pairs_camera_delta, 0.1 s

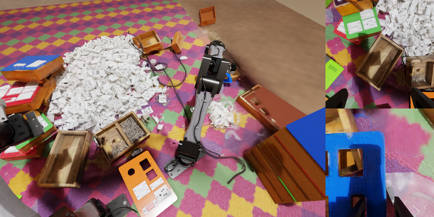R 325 -169 915, 42 47 77, -5 86 -50, 42. L -409 80 442, -26 20 94, 82 -46 33, 92. Camera 707, 0 -57 -82

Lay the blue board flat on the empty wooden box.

R: position x=-2 y=+0 z=+0 rotation rx=-0.7 ry=-0.7 rz=+0.0 grip=-1
